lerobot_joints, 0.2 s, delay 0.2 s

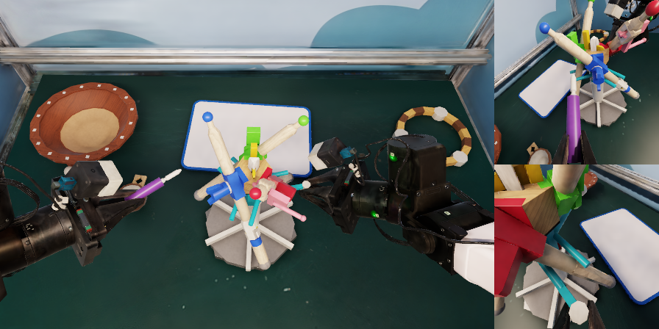R joints 18 74 40 -3 -37 -24, 306 -105 157, 43 76 -49, 87 -50 -1, 15. L joints -7 45 41 -25 41 31, 242 166 247, 57 -73 -37, -82 -55 -18, 12. Camera 4 10 703, 54 -1 -84, -1 -100 1
{"right_j1.pos": 17.5, "right_j2.pos": 74.1, "right_j3.pos": 40.2, "right_j4.pos": -3.4, "right_j5.pos": -36.6, "right_j6.pos": -24.3, "right_grip.pos": 15, "left_j1.pos": -7.0, "left_j2.pos": 44.5, "left_j3.pos": 40.9, "left_j4.pos": -25.5, "left_j5.pos": 40.9, "left_j6.pos": 31.4, "left_grip.pos": 13}

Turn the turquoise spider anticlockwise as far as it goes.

{"right_j1.pos": 17.8, "right_j2.pos": 74.4, "right_j3.pos": 40.7, "right_j4.pos": -3.4, "right_j5.pos": -36.1, "right_j6.pos": -24.2, "right_grip.pos": 0, "left_j1.pos": 3.6, "left_j2.pos": 54.1, "left_j3.pos": 32.8, "left_j4.pos": 1.4, "left_j5.pos": 56.0, "left_j6.pos": 53.2, "left_grip.pos": 0}
